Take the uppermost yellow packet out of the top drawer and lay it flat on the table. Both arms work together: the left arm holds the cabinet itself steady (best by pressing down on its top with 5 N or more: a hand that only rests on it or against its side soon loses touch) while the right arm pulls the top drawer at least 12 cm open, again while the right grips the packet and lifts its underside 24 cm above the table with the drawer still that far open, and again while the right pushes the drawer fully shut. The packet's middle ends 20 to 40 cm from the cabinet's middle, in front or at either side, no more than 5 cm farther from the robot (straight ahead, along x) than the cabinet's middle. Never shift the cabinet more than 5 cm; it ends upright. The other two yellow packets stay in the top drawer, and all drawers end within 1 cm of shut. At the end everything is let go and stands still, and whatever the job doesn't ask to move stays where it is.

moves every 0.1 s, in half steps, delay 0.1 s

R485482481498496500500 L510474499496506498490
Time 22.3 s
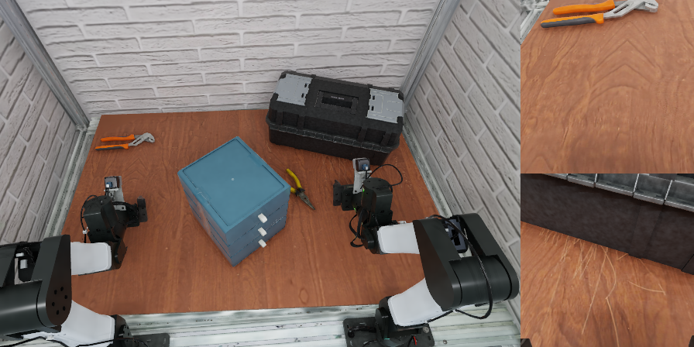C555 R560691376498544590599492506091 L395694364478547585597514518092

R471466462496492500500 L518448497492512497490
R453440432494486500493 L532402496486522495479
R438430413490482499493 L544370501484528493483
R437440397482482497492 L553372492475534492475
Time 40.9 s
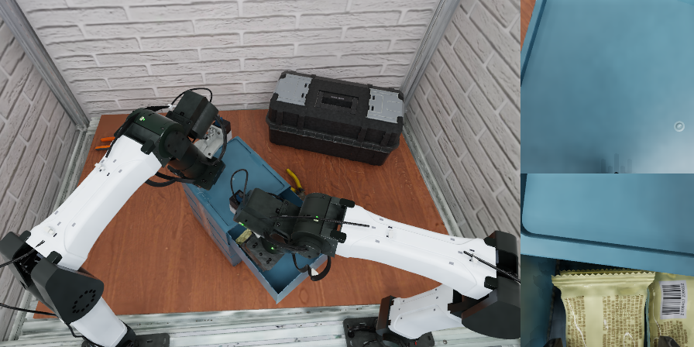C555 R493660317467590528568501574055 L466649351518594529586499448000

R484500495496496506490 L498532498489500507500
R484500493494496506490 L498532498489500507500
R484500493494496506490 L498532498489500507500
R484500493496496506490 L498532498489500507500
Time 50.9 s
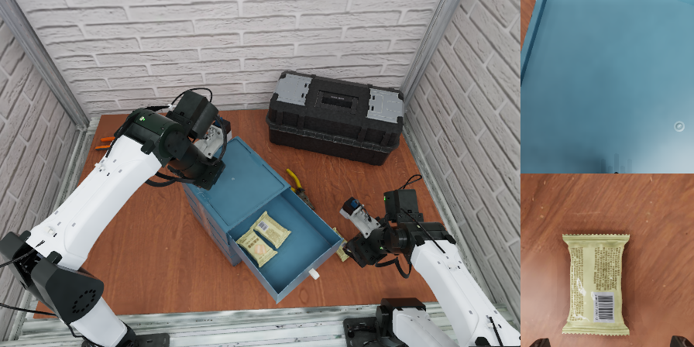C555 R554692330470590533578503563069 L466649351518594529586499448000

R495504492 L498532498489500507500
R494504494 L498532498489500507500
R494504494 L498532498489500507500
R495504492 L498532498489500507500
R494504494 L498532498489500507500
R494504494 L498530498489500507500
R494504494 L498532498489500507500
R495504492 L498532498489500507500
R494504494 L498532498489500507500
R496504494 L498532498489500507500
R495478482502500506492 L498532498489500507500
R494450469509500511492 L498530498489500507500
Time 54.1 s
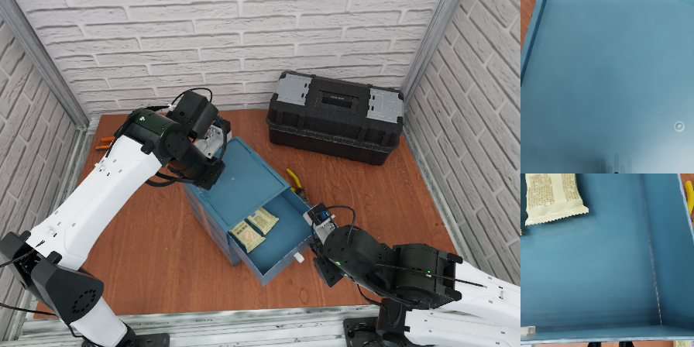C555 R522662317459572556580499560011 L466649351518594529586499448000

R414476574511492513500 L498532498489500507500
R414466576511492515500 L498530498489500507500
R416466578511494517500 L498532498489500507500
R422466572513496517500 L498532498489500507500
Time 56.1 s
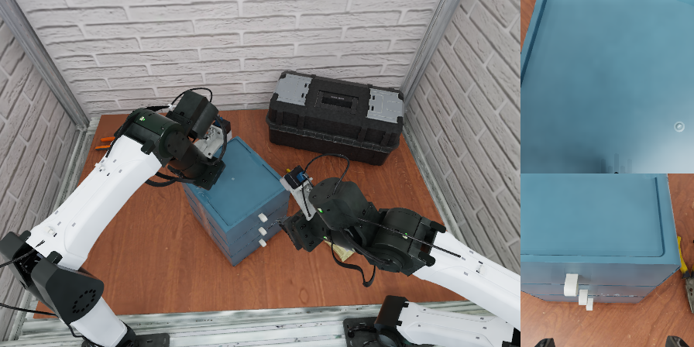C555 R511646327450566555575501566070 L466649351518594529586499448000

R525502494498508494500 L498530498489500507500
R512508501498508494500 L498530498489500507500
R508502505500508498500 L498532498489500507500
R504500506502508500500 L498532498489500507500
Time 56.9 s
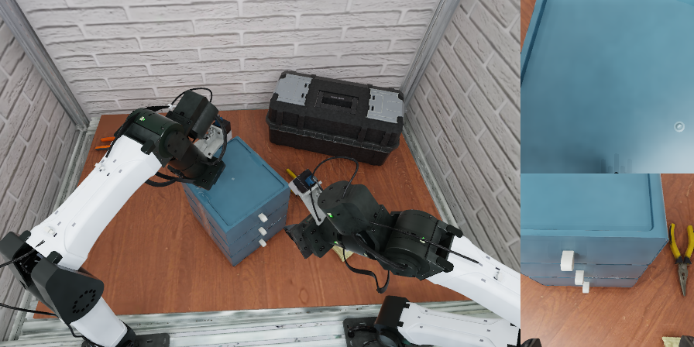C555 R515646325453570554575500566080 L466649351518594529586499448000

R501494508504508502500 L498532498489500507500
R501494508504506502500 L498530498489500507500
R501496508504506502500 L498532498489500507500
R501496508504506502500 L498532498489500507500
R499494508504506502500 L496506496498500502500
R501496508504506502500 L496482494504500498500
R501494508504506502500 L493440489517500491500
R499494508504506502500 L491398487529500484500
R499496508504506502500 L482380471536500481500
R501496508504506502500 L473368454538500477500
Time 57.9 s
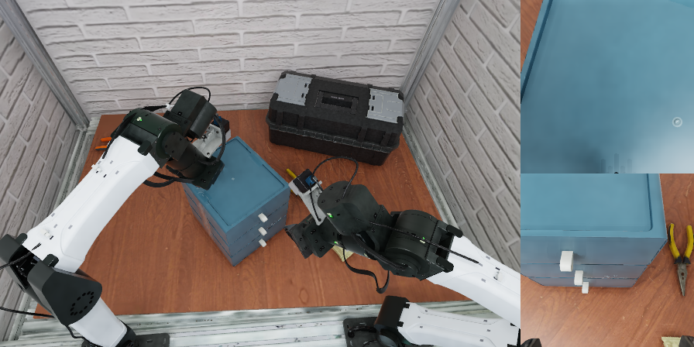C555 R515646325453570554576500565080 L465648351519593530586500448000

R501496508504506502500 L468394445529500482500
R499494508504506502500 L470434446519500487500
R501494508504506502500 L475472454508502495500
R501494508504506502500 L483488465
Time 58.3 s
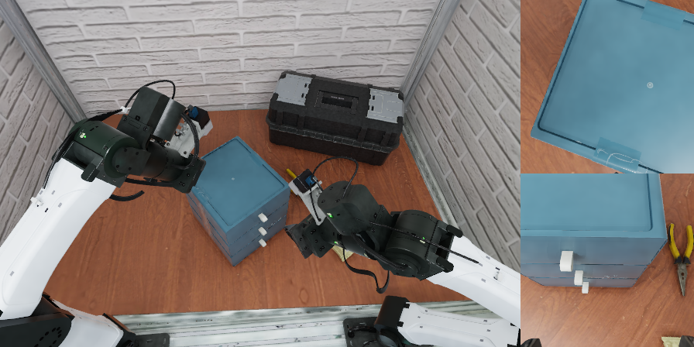C555 R515646325453570554576500565080 L460633343527586544586500449000

R501496508504506502500 L484484471
R499494508504506502500 L486478471506502496500
R499494508504506502500 L484474469506502496500
R501494508504506502500 L484474471506502496500
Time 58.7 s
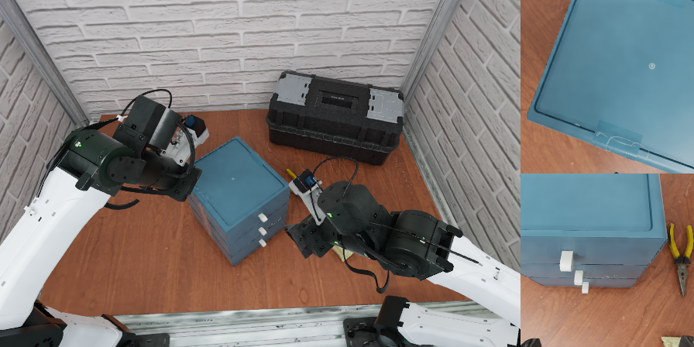C555 R515646325453570554576500565080 L459635340526586543586500449000

R501494508504506502500 L484476469506502496500
R501496508504506502500 L484480469
R499496508504506502500 L486480473
R499496508504506502500 L490478479
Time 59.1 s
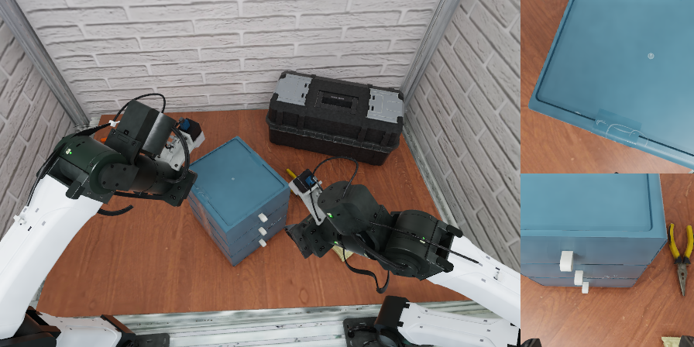C555 R515646325453570554576500565080 L457634338526586544586500449000

R501496508504506502500 L493478483
R501496508504506502500 L493480483
R501496508504506502500 L493480483
R499494508504506502500 L493480483
R501496508504506502500 L493480485
R499496508504506502500 L493480485
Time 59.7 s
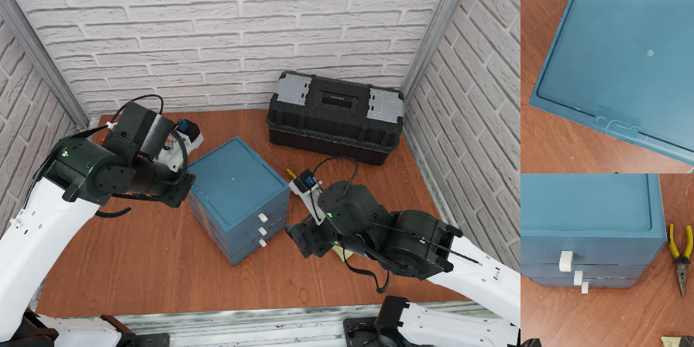C555 R515646325453569555576500565080 L457634337526586544586500449000

R500496506502506502500 L495482486
R500494506502506502500 L497484490
R500496506502506502500 L497486490
R500496506502506502500 L497486490
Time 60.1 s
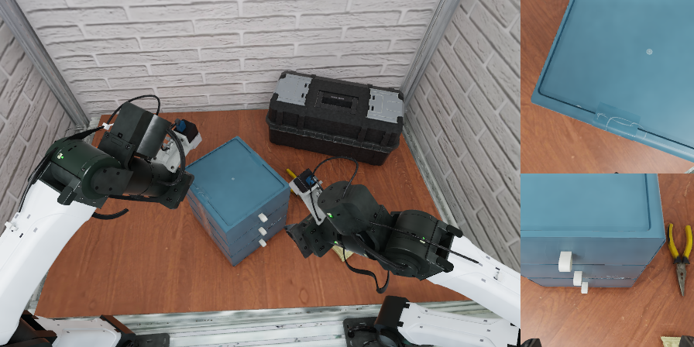C555 R515646325453569555576500565080 L456633336527586544586500449000

R500496506504506502500 L497486490
R500496506 L497486492
R500496506 L497486492
R500496506 L497486492
R500496506 L499486492
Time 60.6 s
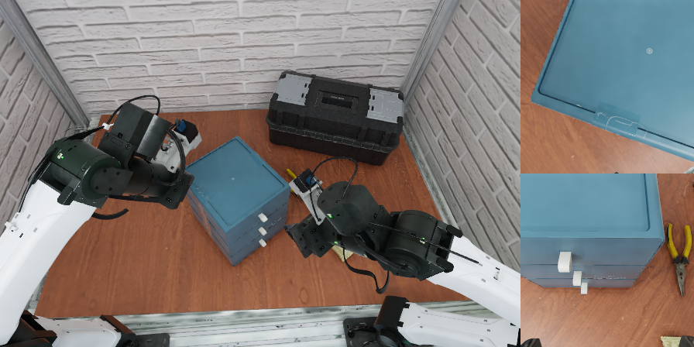C555 R515646325454569555576499565080 L456633336527586544586500449000

R498496506 L497486492
R498496504 L499486492
R498498504 L499488492
L498488494
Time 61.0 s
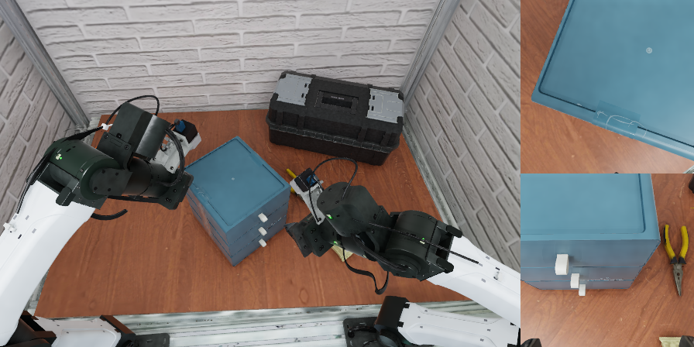C555 R515646325454569557577499563080 L456633336527586544586500449000

L498488494
L498488494
L498488494
L498488494
L498488494
L498488494
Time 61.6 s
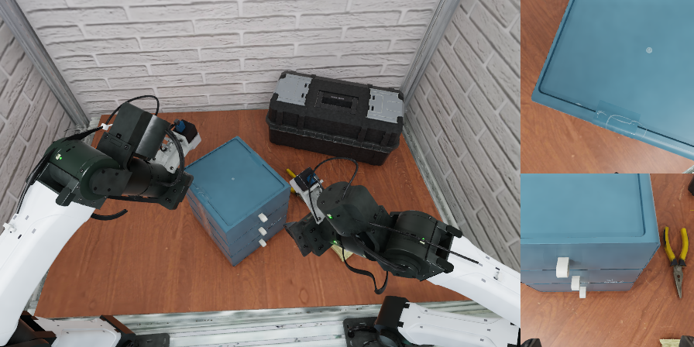C555 R515645326454568557578499563080 L456633336527586544586500449000

L500488494
L500492496
L502494498
L502496500
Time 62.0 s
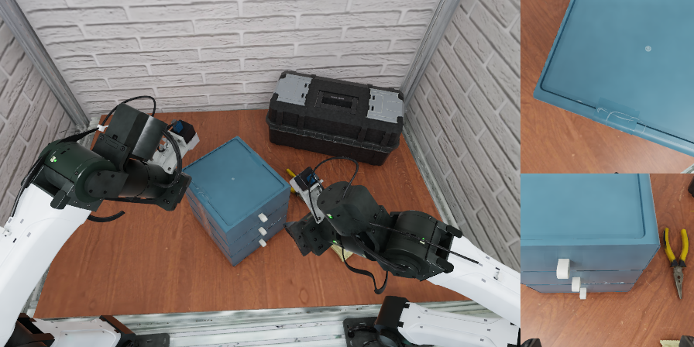C555 R515645326454568557578500563080 L456632335527585545586500449000

L502496500
L502496500
L502496500
L502496500
L502496500
L502496500
L502496500
L502496500
L502496500
L502496500
hold
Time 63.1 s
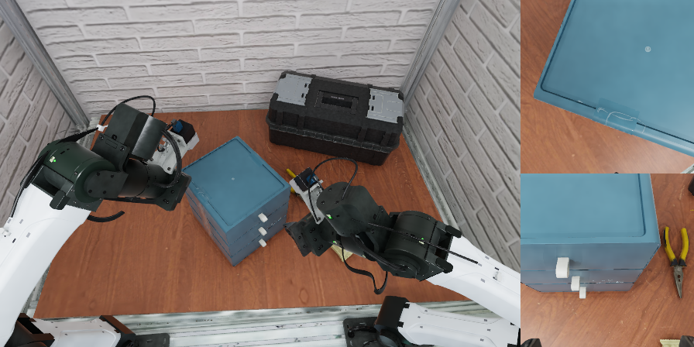C555 R515645326454568557578499563080 L456632335527585545586500449000

hold
hold
hold
hold
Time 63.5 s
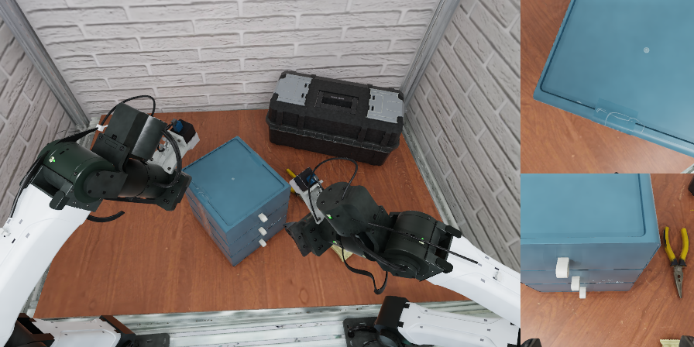C555 R515645326454568557578499563080 L456632335527585545586500448000

hold
hold
hold
hold
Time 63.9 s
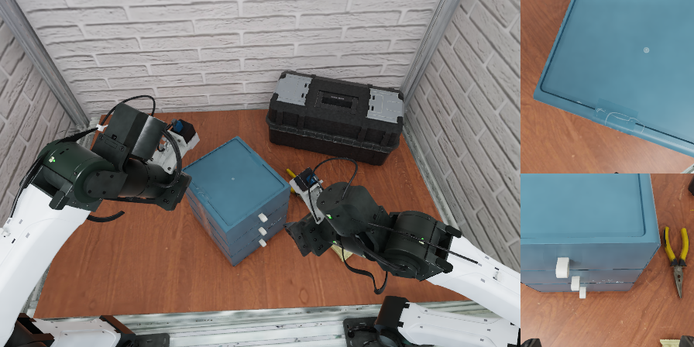C555 R515645326454568557578499563080 L456632335527585545586500448000

done
